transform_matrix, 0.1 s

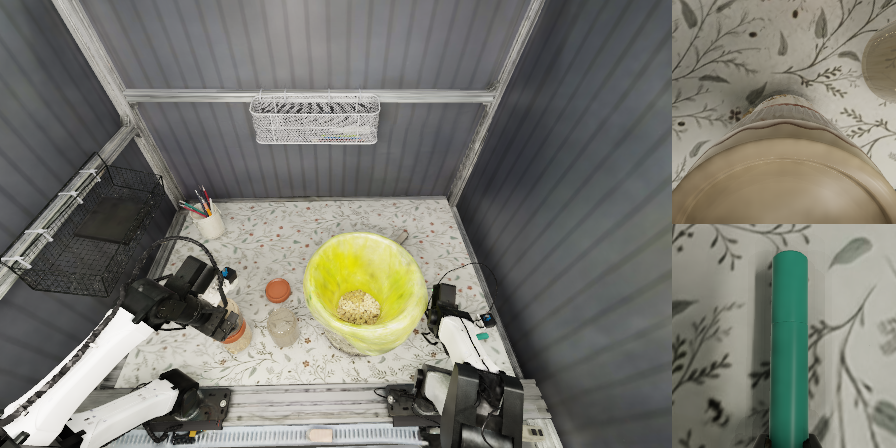R 144 -433 34, 6 -55 -83, -99 -15 2, 16. L 165 220 174, 25 -13 -96, -47 -88 -1, 94. Camera -130 -71 883, 65 -1 -76, -2 -100 0
right matrix: 0.135 -0.989 0.061 0.144 -0.822 -0.146 -0.550 -0.433 0.553 0.024 -0.833 0.034; gripper: 0.016
left matrix: 0.845 -0.471 0.254 0.165 -0.454 -0.882 -0.127 0.220 0.283 -0.008 -0.959 0.174; gripper: 0.094

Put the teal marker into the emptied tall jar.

right matrix: 0.215 -0.974 0.076 0.141 -0.883 -0.227 -0.411 -0.422 0.417 0.021 -0.909 0.084; gripper: 0.000
left matrix: 0.827 -0.512 0.230 0.151 -0.491 -0.859 -0.144 0.225 0.272 0.006 -0.962 0.217
